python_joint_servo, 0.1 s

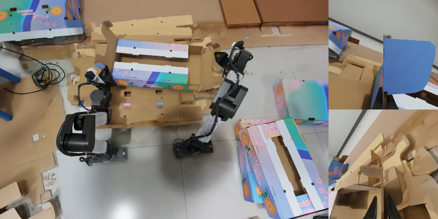R joints -33 110 72 5 -46 25, 485 -404 168, 88 28 -38, -8 -70 -71, 14. L joints -7 84 19 74 -2 -24, 388 192 232, 98 -7 16, -13 -90 41, 3. Camera -151 -29 1017, 36 -6 -93, -8 -100 3
right.servo_j([-0.584, 1.924, 1.253, 0.086, -0.797, 0.433])
right.gripper.move(0.014)
left.servo_j([-0.115, 1.470, 0.326, 1.299, -0.037, -0.423])
left.gripper.move(0.003)

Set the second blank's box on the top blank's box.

right.gripper.move(0.004)
left.gripper.move(0.000)
